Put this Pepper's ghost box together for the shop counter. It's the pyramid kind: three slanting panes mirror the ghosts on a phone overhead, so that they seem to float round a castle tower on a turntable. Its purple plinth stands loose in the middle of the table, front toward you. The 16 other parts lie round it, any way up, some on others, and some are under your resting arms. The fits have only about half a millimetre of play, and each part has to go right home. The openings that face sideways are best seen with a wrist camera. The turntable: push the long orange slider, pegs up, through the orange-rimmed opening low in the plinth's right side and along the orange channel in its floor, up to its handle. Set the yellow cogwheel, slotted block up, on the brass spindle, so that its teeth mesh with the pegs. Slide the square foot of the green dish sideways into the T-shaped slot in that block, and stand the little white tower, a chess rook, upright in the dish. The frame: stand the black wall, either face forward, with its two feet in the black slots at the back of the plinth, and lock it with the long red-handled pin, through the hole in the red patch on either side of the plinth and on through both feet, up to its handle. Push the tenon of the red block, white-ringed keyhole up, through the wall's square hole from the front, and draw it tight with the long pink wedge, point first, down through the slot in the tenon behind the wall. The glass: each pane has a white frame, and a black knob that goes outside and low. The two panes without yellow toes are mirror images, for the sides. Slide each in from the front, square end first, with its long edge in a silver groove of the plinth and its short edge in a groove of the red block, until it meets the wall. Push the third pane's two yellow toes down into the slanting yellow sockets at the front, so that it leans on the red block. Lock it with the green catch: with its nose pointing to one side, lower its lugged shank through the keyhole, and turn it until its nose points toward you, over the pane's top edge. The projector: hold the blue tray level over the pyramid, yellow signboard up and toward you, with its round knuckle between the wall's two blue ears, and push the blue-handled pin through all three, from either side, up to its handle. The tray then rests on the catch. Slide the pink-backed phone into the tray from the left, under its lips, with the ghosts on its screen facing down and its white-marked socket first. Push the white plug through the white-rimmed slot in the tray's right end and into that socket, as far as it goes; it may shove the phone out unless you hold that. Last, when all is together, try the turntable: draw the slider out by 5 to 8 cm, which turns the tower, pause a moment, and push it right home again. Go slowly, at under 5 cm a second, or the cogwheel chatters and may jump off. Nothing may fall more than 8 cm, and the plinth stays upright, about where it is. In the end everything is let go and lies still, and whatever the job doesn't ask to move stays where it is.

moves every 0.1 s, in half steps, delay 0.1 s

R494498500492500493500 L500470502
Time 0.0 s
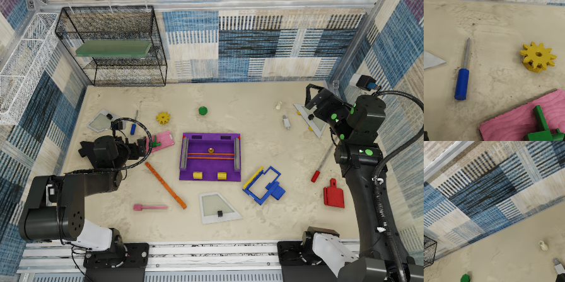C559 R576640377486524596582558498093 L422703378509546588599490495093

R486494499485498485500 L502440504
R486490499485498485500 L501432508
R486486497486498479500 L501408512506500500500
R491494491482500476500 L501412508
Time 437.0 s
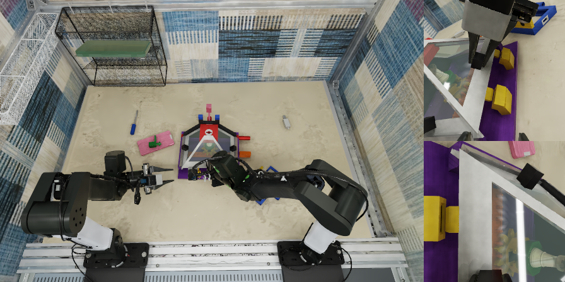C559 R492708353452561563502429570016 L464703340594524524510547412032

R498496502
R498496502
R498496502
R498496502
R498496502
R498498502
R498498500
R498500500
R496502502
R500502502
R504502502
R502500498
R500500496
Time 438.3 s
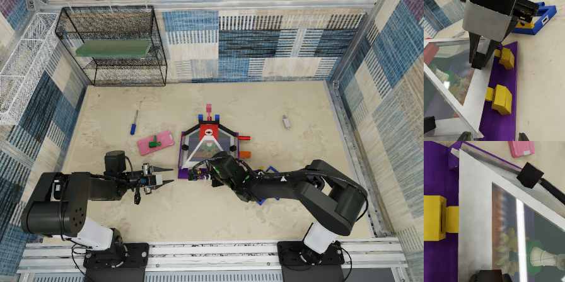C559 R492708353453561564503429570016 L464703340594524524510547412032

R498500494
R496500494
R494500498498500500490
R492500499
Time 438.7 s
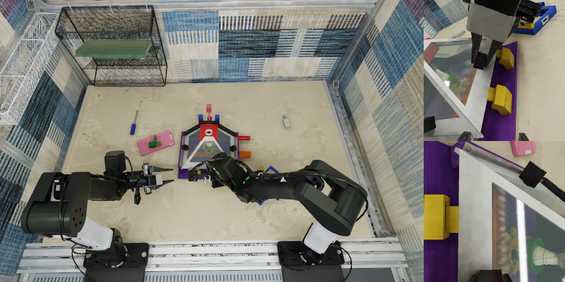C559 R492709353453561564503429570016 L464703340594524524510547412032

R496502502
R498504506
R500504504
R502504502
R498502496496498500490
R497502492
R495502492
R494502494
R494506496494500500490
R496508500494500500490
R496510500494500500490
R498512500494498500490
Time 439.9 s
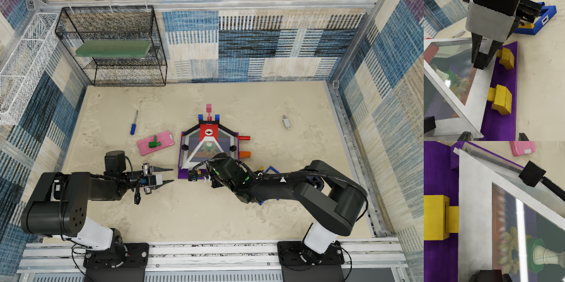C559 R492709353453561564504429570016 L464703340594524524510547412032

R496510496494498500490
R497508492494496500490
R495512490494496500490
R497514488492496499490
R495516488492496499490
R495518486492496499490
R495520486492496497490
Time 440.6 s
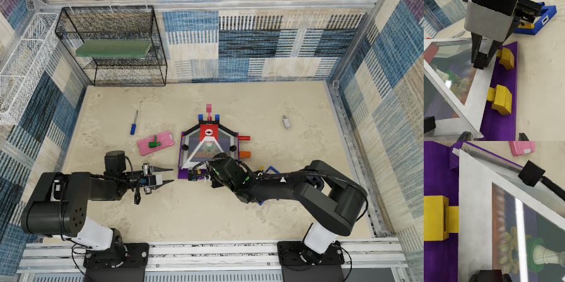C559 R492709353453561564505429571016 L464703340594524524510547412032

R497518486494496498490
R497518486494496498490
R497518486494496498490
R497518486494496498490
R497518486494496498490
R497518486494496498490
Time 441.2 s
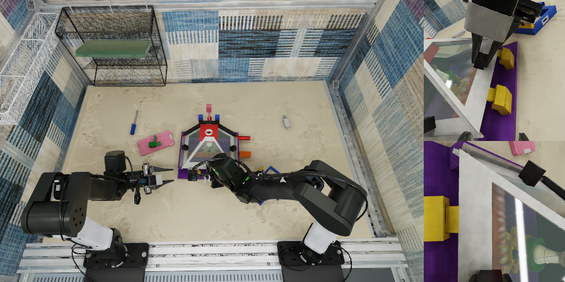C559 R492709353453561564505429571016 L464703340594524524510547412032

R497518488494496498490
R499516490494496498490
R501514490494496498490
R501514490494496498490
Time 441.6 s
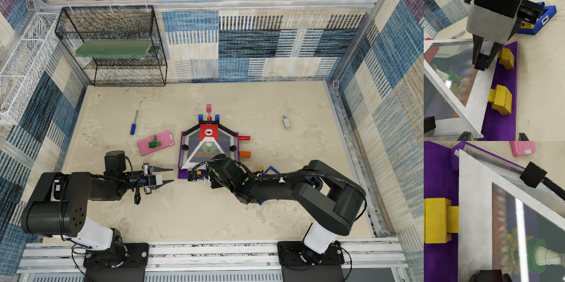C559 R492709352453561564505429571016 L464703340594524524510547412032

R501514490494496498490
R501514490494496498490
R501514490494496498490
R501512490494496498490
R501512490494496498490
R501512492494498498490
R501512492494498498490
R501512492494498498490
R501510492
R501510492
R501510492
R500510494
R500510494
R501510492
R500510494
R500510494
R500510494
R500508494
R502502502498496496490
R503496510502496496490
R503496508502496496490
R503494510
R504496506
R502496504
R504496504500498496490
R508496507498498496490
R504498504
R502500502
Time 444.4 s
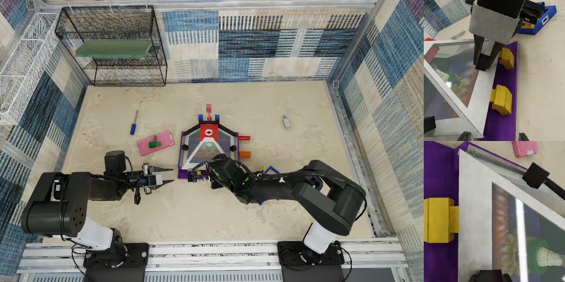C559 R492710352453561563503430571016 L464703340594524524510547412032

R500500504
R500500506502500498490
R502500506
R502500504
R504500502
R506500500
R508500503
R508500505498502498490
R506502506
R503504508496502498490
R502502506
R500504504
R500502502498502500490
R502502500
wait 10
R502504500500502500490
R502504498502500500490
R500506498
R502508496
R502508496
R502506496
R502508496
R502506496
R502508496
R502506496
R502508496
R502506496
R502506496
R502506496
R502508496
R502508496
R502508496
R502506496
R502506496
R502508496502500500518
R502506496502500500518
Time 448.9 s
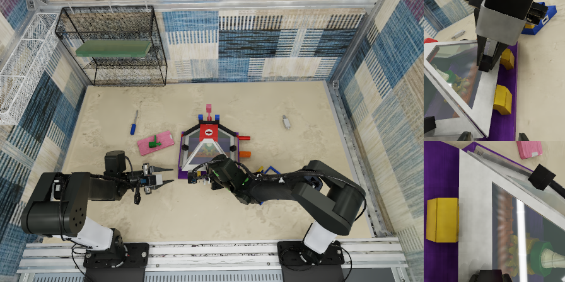C559 R492710351452562562502430571016 L464703340594524524510547412032

R500506498504500500515
R502492504508500499500
R502492504508498499500
R502494504508498497500
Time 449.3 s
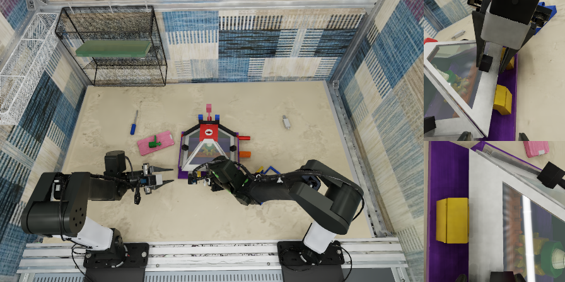C559 R492712350452563561504432573033 L464703340594524524510547413032

R506482502508498497500 L499500510490496501512
R510470501508500497500 L496498520478492500512
R514464495506500498500 L493498534464486499507
R517458491506500500500 L491498539454482498500
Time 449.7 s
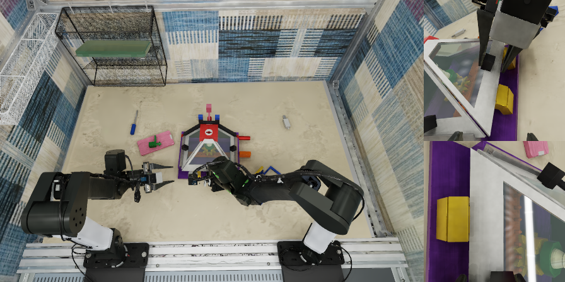C559 R492712350452563561502431572033 L464703342594524524512544411043

R519456489506502500500 L489502539446478498500
R521456488506502500500 L487508537440476497500
R521452486506502504500 L485508537436474497500
R521448486506502506500 L485508537436472499500
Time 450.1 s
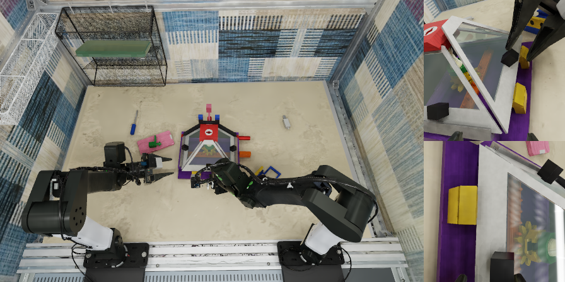C559 R495710346453564560500431573033 L462701349592528527520526405044

R520446506505502512500 L485506535438472499500
R505424539510504527500 L483506533438472497500
R499402568513502543500 L484506531438472497500
R500390582516498553500 L482506529438470497500
